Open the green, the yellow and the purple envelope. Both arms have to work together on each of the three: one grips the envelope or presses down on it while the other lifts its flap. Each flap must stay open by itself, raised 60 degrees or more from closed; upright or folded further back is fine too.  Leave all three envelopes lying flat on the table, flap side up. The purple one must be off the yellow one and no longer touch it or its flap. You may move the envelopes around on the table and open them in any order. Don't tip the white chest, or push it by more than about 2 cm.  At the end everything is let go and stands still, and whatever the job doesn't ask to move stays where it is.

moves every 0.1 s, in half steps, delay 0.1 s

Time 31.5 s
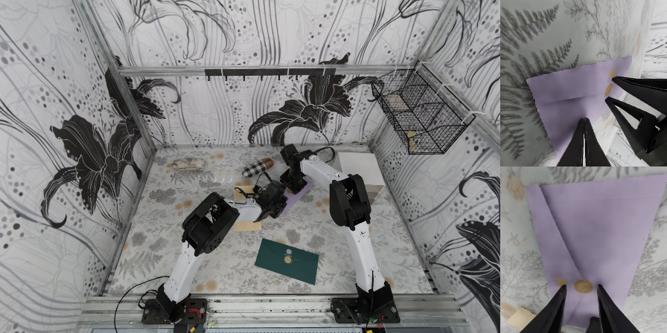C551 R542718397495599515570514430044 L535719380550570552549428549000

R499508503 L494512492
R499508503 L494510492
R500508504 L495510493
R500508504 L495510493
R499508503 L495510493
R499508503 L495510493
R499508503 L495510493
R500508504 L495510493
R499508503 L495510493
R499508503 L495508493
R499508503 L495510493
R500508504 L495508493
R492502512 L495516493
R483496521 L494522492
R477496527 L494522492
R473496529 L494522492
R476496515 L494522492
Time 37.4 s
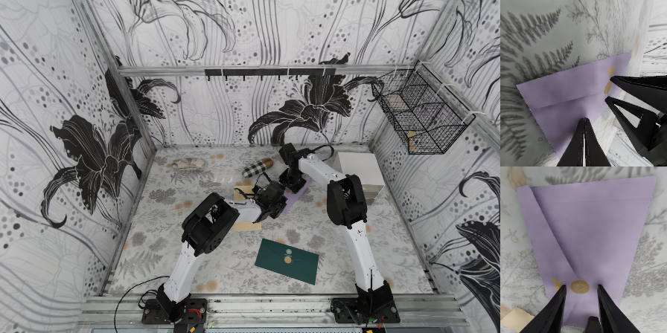C551 R541719397496599512574511433045 L534719380550569553549428549000

R490504507506498504500 L497522493495502504500
R488510507506498504500 L497522493495502504500
R488510507506498504500 L496522491495502504500
R488510507504498505500 L496522491494502502500
R491510508504498505500 L496522491494502502500
R490510507506498504500 L496522491495502504500
R488510507506498504500 L497522493493502505500
R488510507506498504500 L497522493493502505500
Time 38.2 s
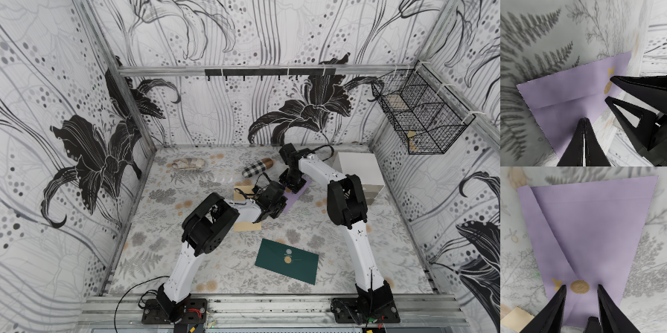C551 R541719397496599512574511433045 L534719380550569553548427549000

R491510508504498505500 L496522491493502505500
R492510508504498505500 L497522493495502504500
R491510508504498505500 L496522491495502504500
R490510507504498505500 L496522491495502504500
R488510507504498505500 L497522493493502505500
R490510507504498505500 L497522493495502504500
R490510507504498505500 L497522493495502504500
R490510507504498505500 L496522491495502504500
R480504515504498505500 L497522493495502504500
R473498523504496505500 L497522493495502504500
R467498529504498505500 L497522493495502504500
R467498525 L496522491495502504500
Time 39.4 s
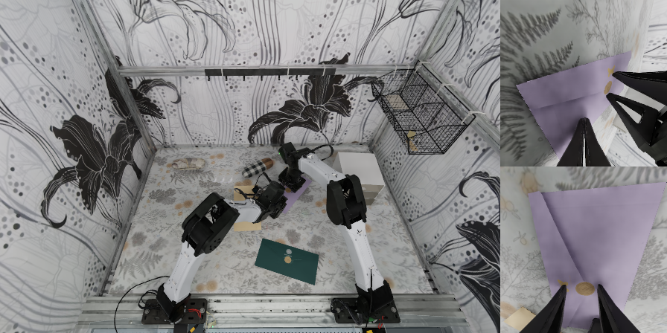C551 R540718400495599515574514434045 L534719380550569553548427549000

R468500512 L496522491493502505500
R467500505494498501500 L496522491495502504500
R470496500 L496522491493502505500
R470492500 L496522491493502505500
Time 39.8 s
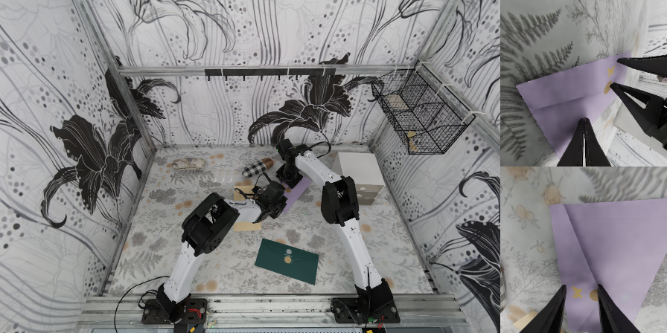C551 R538718404495599514574513434045 L534719380550569553548427549000

R470484500 L496522491493502503500
R470478500 L496522491494502502500
R470478500 L496522491495502504500
R470478500504498505500 L497522493495502504500
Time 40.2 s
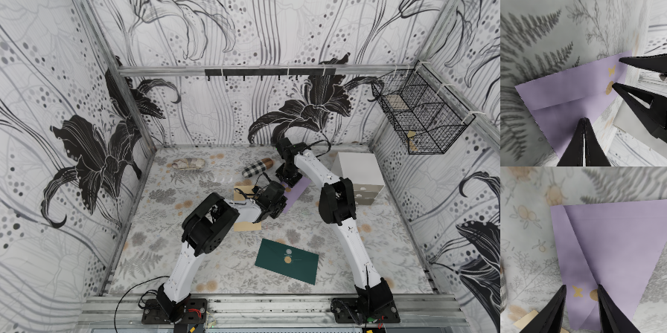C551 R538717404496599512574511434045 L534719380550569553548427549000

R470478500504498505500 L497522493493502505500
R475482498 L496522491493502503500
R484486494 L496522491493502503500
R491494489 L496522491495502504500
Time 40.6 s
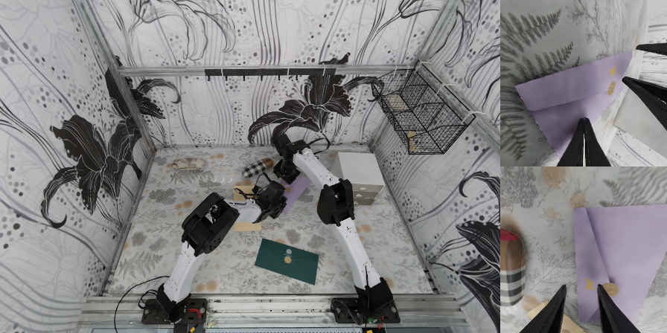C551 R534713407493598518574517435045 L534719380550569553548427549000

R494502481491500499500 L497522493495502504500
R494504481491500499500 L497522493495502504500
R493504483493500499500 L496522491493502505500
R491504484 L498522490493502503500
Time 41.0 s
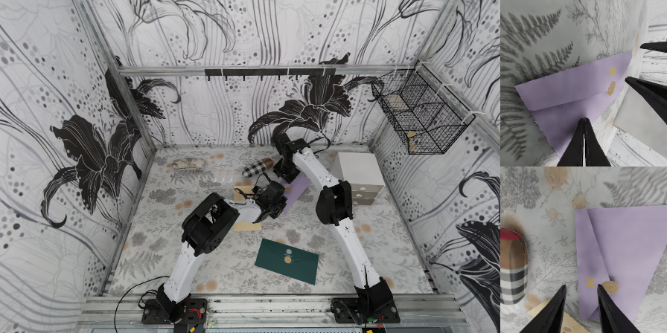C551 R535712407494598517574516435045 L534719380550569553548427549000

R492502486 L496522491493502505500
R493502488 L496522491493502505500
R494500492 L496522491495502504500
R498502494 L496522491493502503500
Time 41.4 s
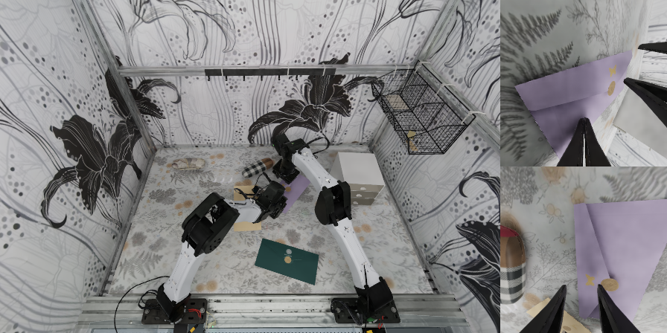C551 R534713405494599515574515435045 L534719380550569553548427549000

L498522490493502505500
L496522491493502505500
L496522491493502505500
L496522491493502505500
L496522491494502502500
L496522491493502505500
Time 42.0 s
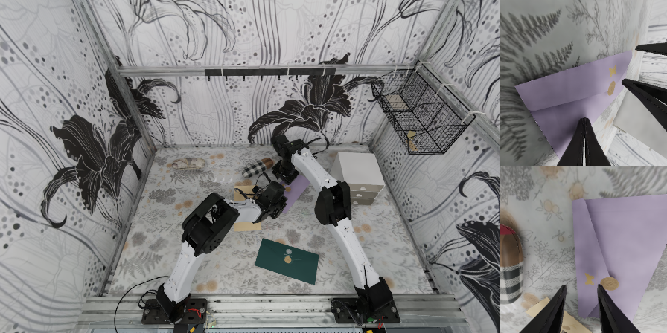C551 R534713405494599514574514435045 L534719380550569553548427549000

R500496500 L496522491493502505500
R498494501 L496522491493502505500
R499492503 L496522491493502505500
R499490503 L497522493493502505500
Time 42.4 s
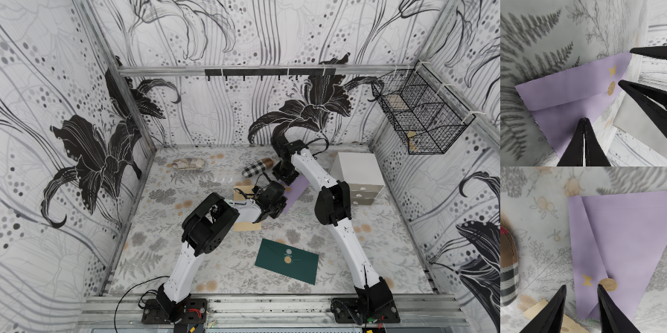C551 R534714404494599513574513434045 L534719380550569553548427549000

R498490505 L496522491493502505500
R498492505 L496522491495502504500
R499492503 L496522491493502503500
R513492490503498503500 L496522491493502503500
R526492480504498505500 L496522491493502505500
R528486479507498506500 L497522493495502504500
R521472504517498510500 L497522493495502504500
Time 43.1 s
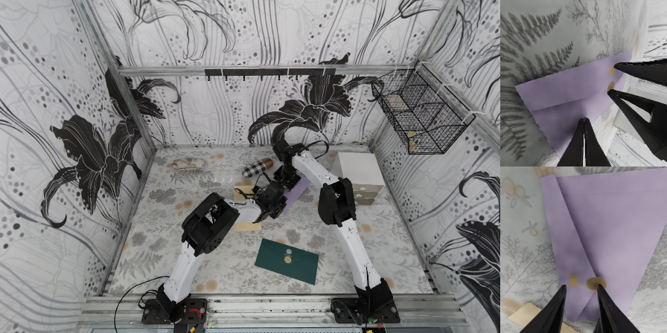C551 R536717398496600508575508434045 L534719380550569553548427549000

R516478517520498511500 L496522491493502505500
R523494512514498507500 L496522491493502503500
R518498512511498506500 L496522491493502505500
R514500512511498504500 L496522491493502505500
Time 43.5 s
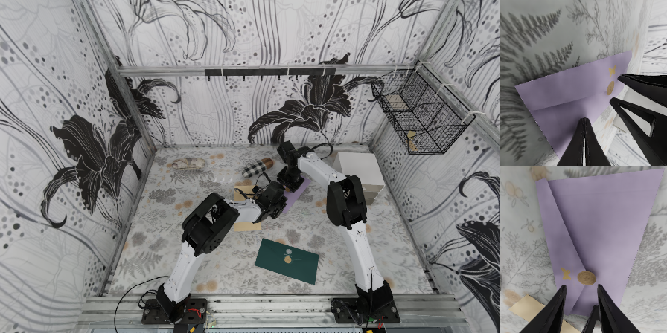C551 R538716397493599512575514435045 L534719380550569553548427549000

R511498510511498506500 L497522493495502504500
R511496510509500507500 L496522491493502505500
R511492510509500505500 L498522490493502503500
R509492516509500505500 L496522491493502505500
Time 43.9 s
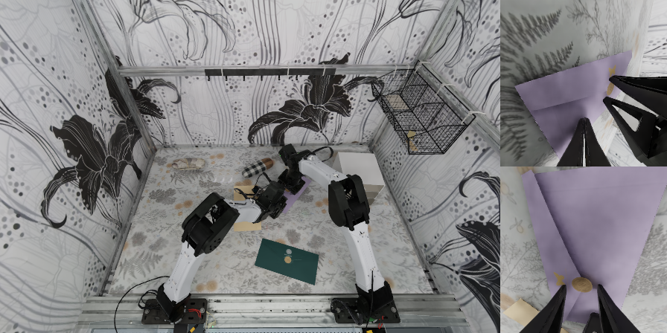C551 R539718396491599514575516436045 L534719380550569553548427549000

R506498515508500503500 L496522491493502505500
R507498512505500502500 L496522491495502504500
R509498511 L496522491493502505500
R510498509 L496522491493502505500
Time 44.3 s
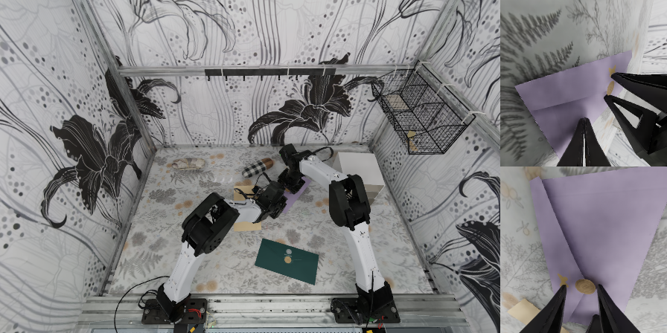C551 R538718397490598516575518436045 L534719380550569553548427549000

R509498507 L496522491493502505500
R509498507 L496522491495502504500
R511498506 L498522490493502505500
R509500505 L496522491493502505500
R508500503 L496522491493502505500
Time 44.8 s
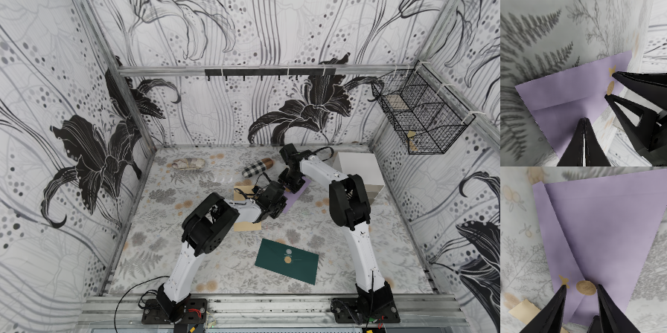C551 R539718398490598517574519436045 L534719380550569553548427549000

R504498500 L496522491493502505500
L496522491493502505500
L496522491493502503500
L498522490494502502500
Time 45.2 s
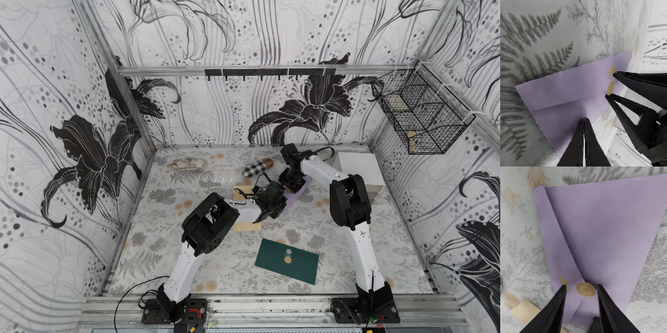C551 R539718398489598517575519436045 L534719380550569553548427549000

L496522491495502504500
L496522491495502504500
L496522491493502505500
L498522490493502505500
R492500506503500501500 L496522491493502505500
R487500510 L496522491493502505500
R483500512 L496522491493502505500
R480500515504500505500 L496522491493502505500
R477502518505502507500 L496522491493502505500
R476506519505502507500 L496522491493502505500
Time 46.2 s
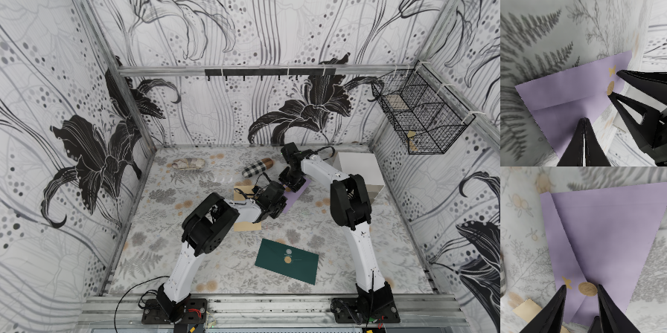C551 R539717399489598518574520436045 L534719380550569553548427549000

R475506517505502507500 L496522491493502505500
R474506520507500510500 L496522491493502505500
R472508521507500512500 L496522491493502505500
R474510516505500511500 L497522493495502504500
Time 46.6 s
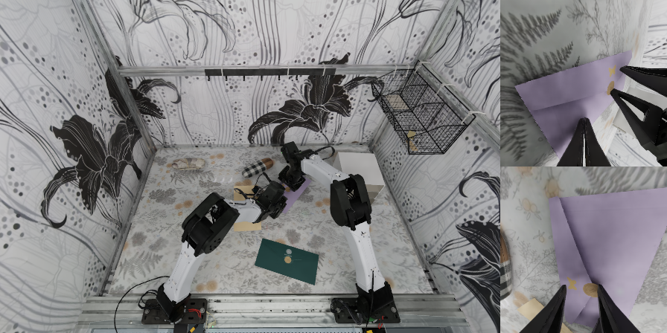C551 R538716401487597521574524437045 L534719380550569553548427549000

R478512509503500507500 L496522491493502505500
R482514503 L496522491493502505500
R484514503 L496522491493502505500
R485512504 L496522491493502505500
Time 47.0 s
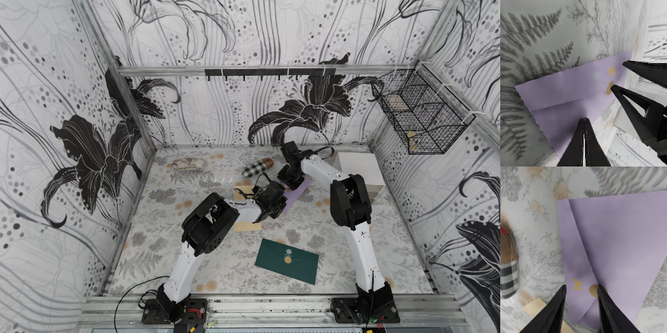C551 R537716402485596523574526438045 L534719380550569553548427549000

R485512504 L496522491493502505500
R486510504 L496522491493502505500
R491512499 L498522490495504504500
R494514496 L496522491493502505500
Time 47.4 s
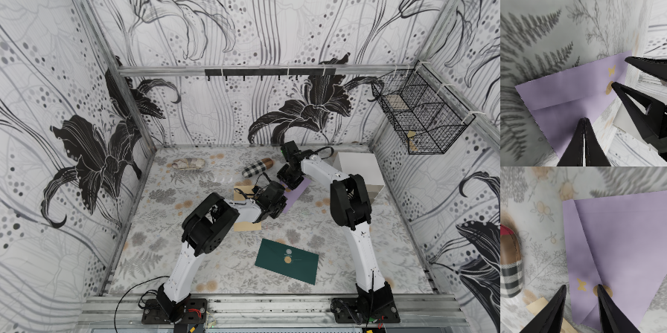C551 R536716403483596524573529437045 L534719380550569553548427549000

R496514495 L496522491493502505500
R496514495 L496522491493502505500
R498512494 L497522493493502505500
R499506498 L496522491493502505500
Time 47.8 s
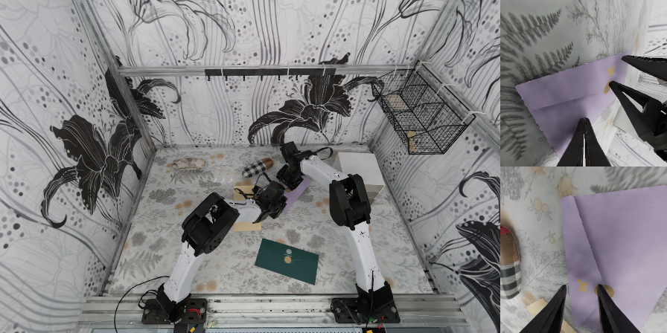C551 R536717403483596524572528437045 L534719380550569553548427549000

R499504498 L496522491493502505500
R499504498 L496522491495502504500
R499504498 L496522491495502504500
R499504498 L496522491493502505500
R499504498 L497522493493502505500
R501504497 L496522491493502505500
R501504497 L496522491493502505500
R501504497 L496522491493502505500
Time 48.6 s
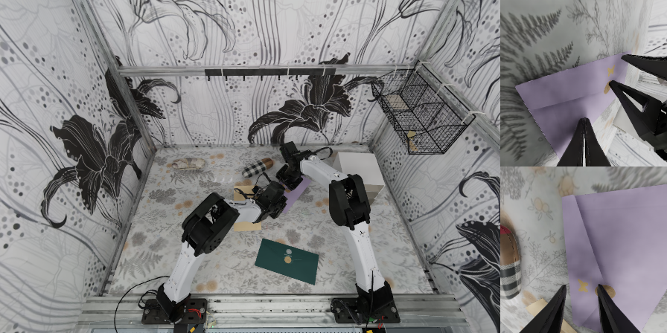C551 R535717403483596524573528437045 L534719380550569553548427549000

R501504497 L496522491493502505500
R504496498496500495500 L496522491493502505500
R506488499493498494500 L496522491493502505500
R518488490491498489500 L496522491493502505500
R529488481489498485500 L496522491495502504500
R536494473488498483500 L496522491493502505500
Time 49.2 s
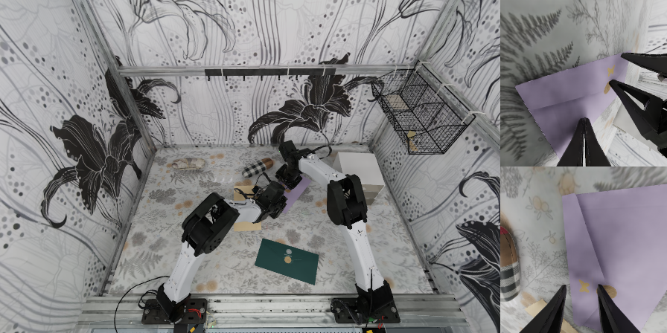C551 R535717403485597520573525437045 L534719380550569553548427549000

R542498476488498481500 L496522491493502505500
R535504485493500483500 L496522491493502505500
R530508494497500488500 L496522491493502505500
R523510499498500490500 L497522493493502505500
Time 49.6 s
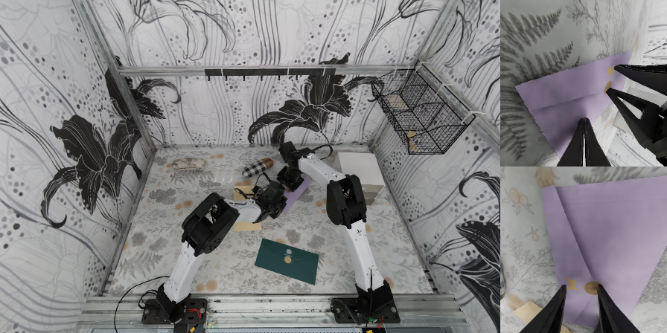C551 R538718400489598515575518436045 L534719380550569553548427549000

R518510501499500492500 L496522491493502505500
R511510506499500492500 L496522491493502505500
R507508510499500492500 L496522491495502504500
R507508510499500492500 L497522493494502502500
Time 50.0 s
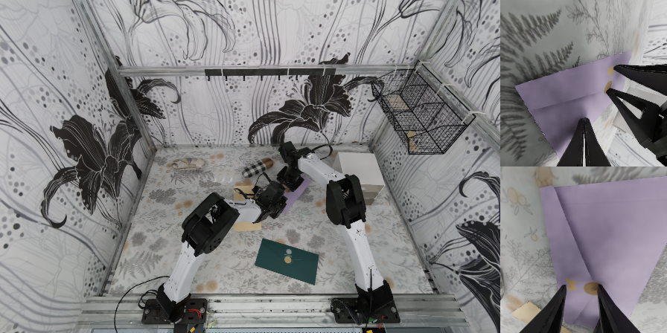C551 R538718400490598514575517436045 L534719380550569553548427549000

R503508512501500493500 L496522491495502504500
R498506516 L496522491493502505500
R495506519 L496522491493502505500
R492504521 L496522491493502505500
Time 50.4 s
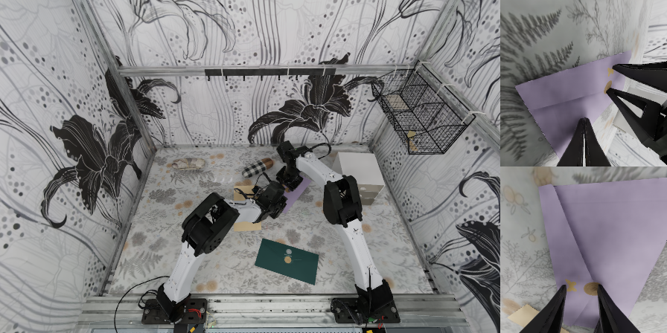C551 R537718400493599512576513436045 L534719380550569553548427549000

R490506522 L497522493495502504500
R494506516 L496522491495504504500
R494504516 L496522491493502505500
R494504516507502501500 L496522491493502505500
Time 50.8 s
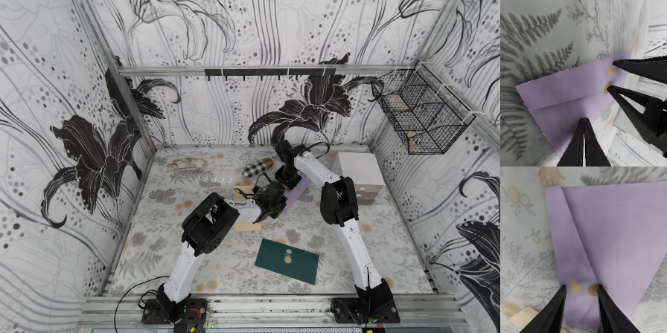C551 R537719401494599511576512436045 L534719380550569553548427549000

R495504518507502501500 L496522491493502505500
R494504516505502502500 L496522491493502505500
R494504516505500502500 L496522491493502505500
R494504516505500502500 L496522491493502505500
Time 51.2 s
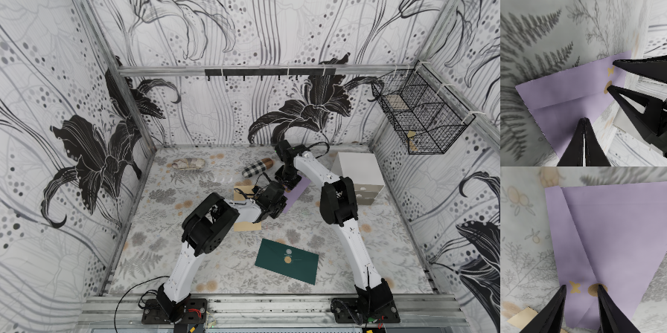C551 R537719401495599511576511436045 L534719380550569553548427549000

R494504516508500503500 L496522491493502505500
R496504515508500503500 L496522491493502505500
R496504515508500503500 L498522490495502504500
R496504515508500503500 L496522491493502505500
R494504516508500503500 L496522491495502504500
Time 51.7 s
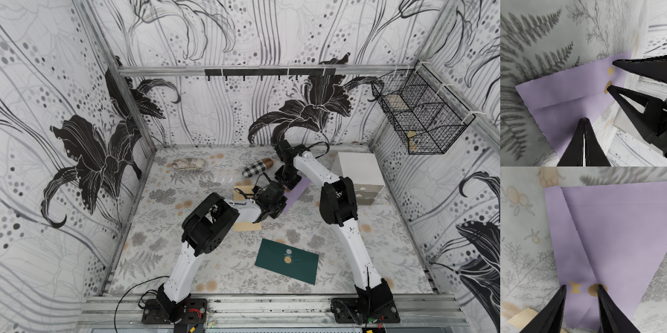C551 R537719401495599511576511436045 L534719380550569553548427549000

R494504516508500503500 L496522491493502505500
R496498515508500503500 L496522491493502505500
R496492517509500505500 L497522493494502502500
R495482518511500504500 L497522493495502504500
R493474520513500505500 L497522493495502504500
R492462523516500506500 L497522493495502504500
R490452526518500507500 L496522491495502504500
R490452526518500507500 L497522493495502504500
R489454524517500508500 L497522493495502504500
R491454524517500508500 L497522493494502502500
R490454526518500507500 L497522493495502504500
R489454524517500508500 L497522493495502504500
R489454524517500508500 L497522493495502504500
R491454524516500506500 L497522493495502504500
R491456524516500506500 L497522493495502504500
R495458519513500505500 L498522490493504503500
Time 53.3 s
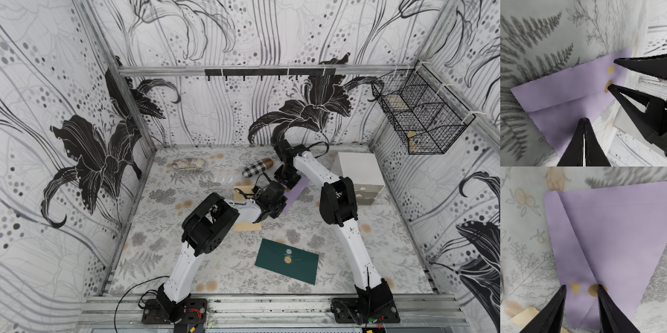C551 R536718402494599513576513436045 L534719380549569553548427549000

R498464516511500504500 L498522490493504503500
R500478511507500501500 L500522489493504503500
R505498502 L498522490493504503500
R515516480489502494500 L498522490493504503500
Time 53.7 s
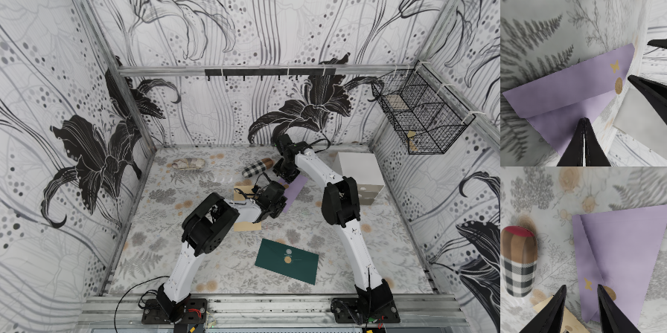C551 R533711408489596524575524438045 L534719380549569554548427549000

R519520472483502492500 L498522490494504502500
R519522472483502492500 L500520489494504502500
R517520473486500493500 L500520489493504503500
R514524477487500495500 L498520490494504502500
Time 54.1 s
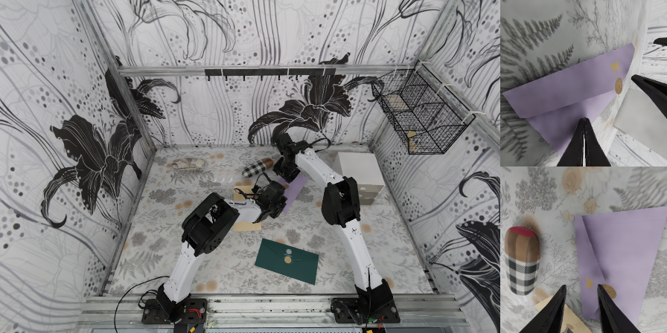C551 R533710407489597524575524438045 L534719380549569554548427549000

R512524482489500494500 L498520490494504502500
R509520485491500495500 L500522489494504502500
R504518489494500496500 L500522489494504502500
R503518497 L498522490494504502500
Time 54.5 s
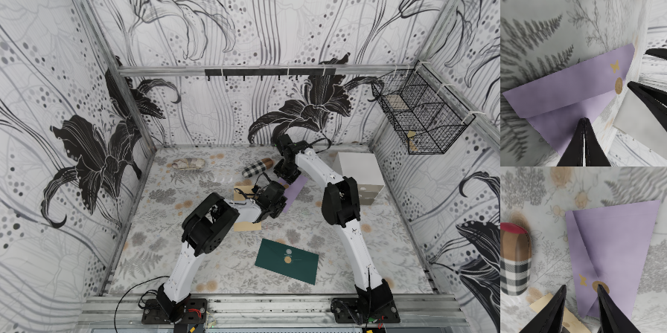C551 R534711405491598520575520437045 L534719380549569554548427549000

R502516499 L498520490494504502500
R502514499 L500522489493504503500
R502510499 L500522489493504503500
L500520489494504502500
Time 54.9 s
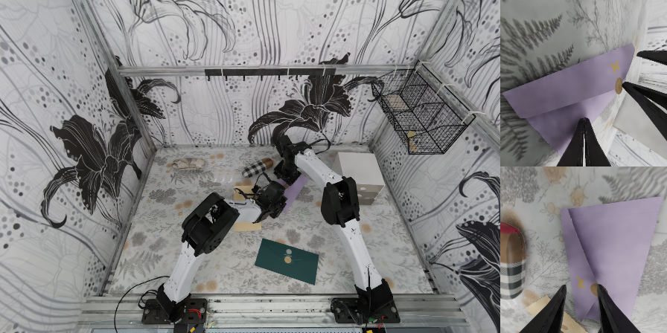C551 R535713404492598518575518437045 L534719380549569554548427549000

L500522489494504502500
R499496503 L498520490494504502500
R497496503 L498522490494504502500
R497496503 L498522490494504502500
R499496503 L500522489494504502500
R500496504 L498522490494504502500
R499496503 L498522490494504502500
R499496503 L500520489494504502500
R499496503 L498522490494504502500
L498522490494504502500
L498522490494504502500
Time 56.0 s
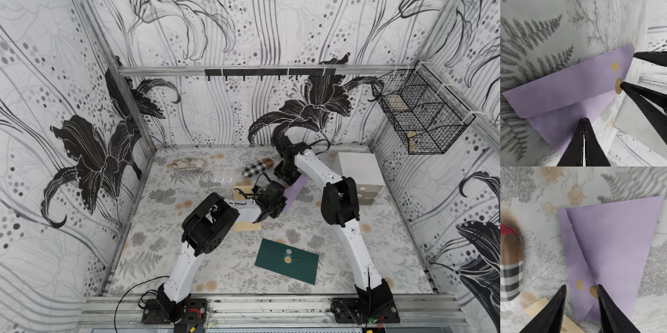C551 R535713404492598518576518437045 L534719380549569554548427549000

R499492487499490503522 L498520490494504502500
R499486477494482502522 L498522490494504502500
R497484477500482511536 L498520490494504502500
R489468490512486523525 L498520490494504502500
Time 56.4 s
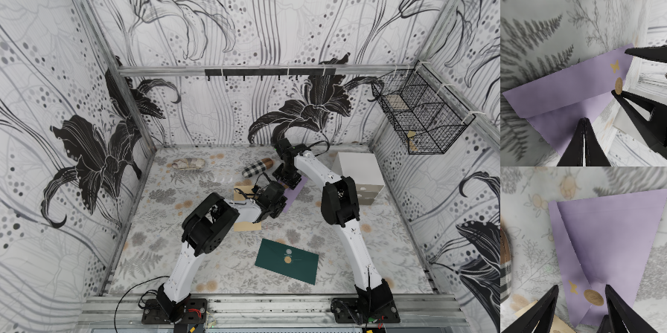C551 R536716402493599515578515439071 L534719380549569554548427549000

R483470501521492533513 L498522490494504502500
R478470520530496539500 L498522490494504502500
R465472539532496539500 L498522490494504502500
R449476548531496537500 L500522489494504502500
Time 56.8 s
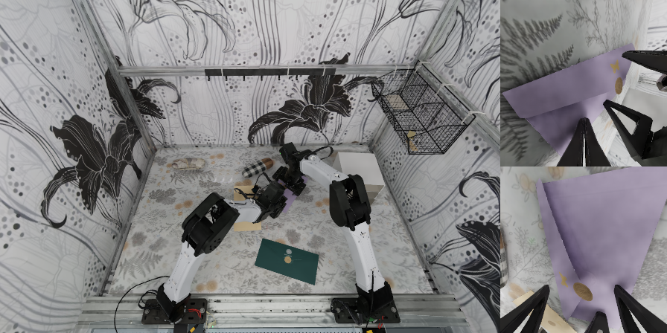C551 R536716398483597518577524441090 L534719380549569554548427549000

R434474559526496530500 L498522490494504502500
R428474555519496524500 L498522490494504502500
R429470552512498517500 L498522490494504502500
R424468546506496513500 L498522490494504502500
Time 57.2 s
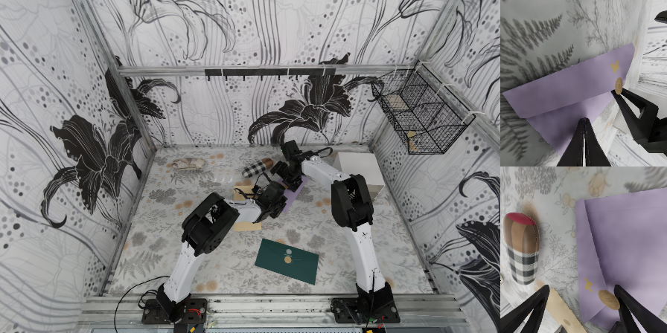C551 R531713407473592530574539445090 L534719380549569554548427549000

R422470536502496510500 L500522489493504503500
R427476527499496509500 L500522489493504503500
R449484507496496511500 L498522490493504503500
R467490495496498511500 L498522490494504502500
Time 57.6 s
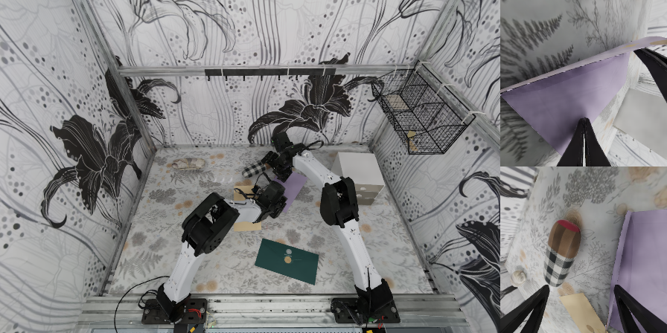C551 R520707416468588536572547449090 L534719381549569554548427549000

R485480485496498511500 L498522490494504502500
R486462488499498513500 L500522489494504502500
R491436489504496515500 L504500500493504503500
R494408492510496518500 L511478510494504502500
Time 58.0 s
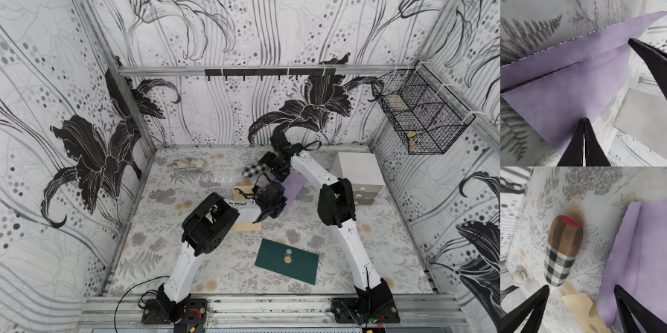C551 R518709415467588533571546447090 L534719381549569554548428549000

R501386491512496517500 L519462518494504502500
R501372493513498516500 L526446526
R502398495510498513500 L527438528502504495500
R502430495507498510500 L529432531509504490500
